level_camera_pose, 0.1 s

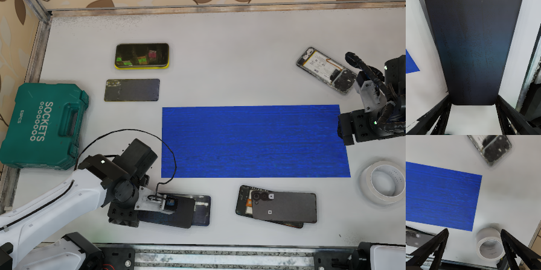R 317 727 293, -4 97 24, 99 0 16, 92. L -217 822 144, -2 100 -3, -16 -3 -99, 74. Camera 847, -6 93 37, 100 6 0
R579682323496597524599500516092 L446706286498600497484497401074

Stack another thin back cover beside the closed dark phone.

R579682323496597524599500516093 L444696291499600497480497402069
